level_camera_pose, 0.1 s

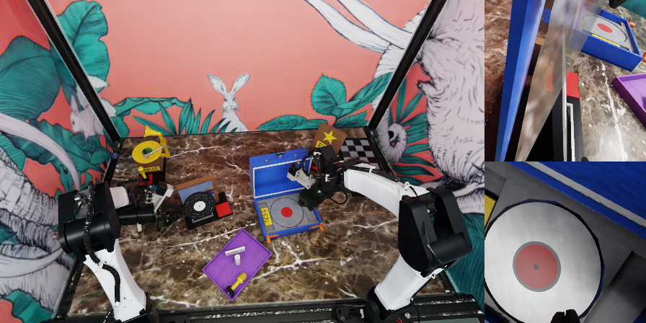R 190 751 429, -37 92 12, 72 20 66, 0. L -205 763 404, 92 30 24, 34 -35 -88, 16. Camera 827, -1 78 63, 100 1 0
R547688357463592512572520566000 L449691351592530524534465412016

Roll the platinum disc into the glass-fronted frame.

L444689348592531522533464413016
